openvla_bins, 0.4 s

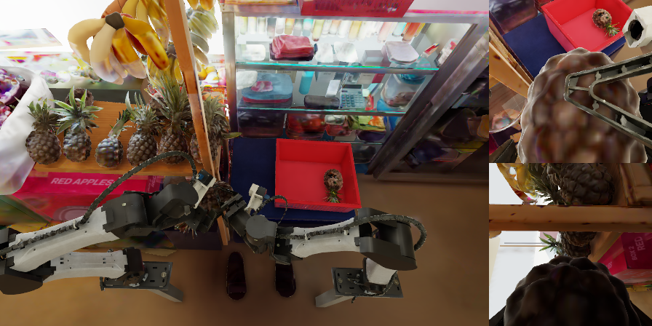R -73 96 769, -64 -63 44, 3 55 83, 80. L -105 114 749, 49 -4 87, 75 52 -40, 92. Camera 1555, 0 -55 -84

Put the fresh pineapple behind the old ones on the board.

128 128 129 128 127 127 108 128 128 128 128 129 129 142
